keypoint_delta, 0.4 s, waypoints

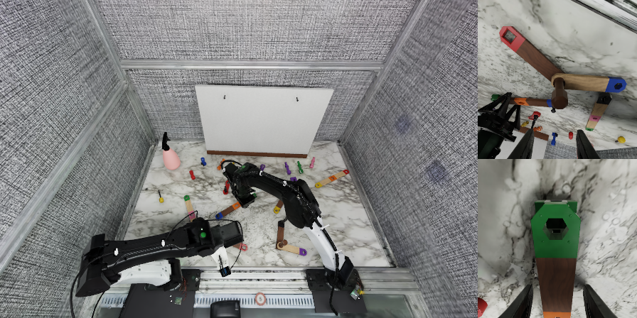R 18 868 445, -2 100 0, 55 1 -84, 50. L -75 762 245, 6 92 40, -93 20 -32, 42. Camera 886, 0 77 64, 100 0 0

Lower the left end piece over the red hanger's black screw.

R524449504507498515518500511 L501542508506500499496501499
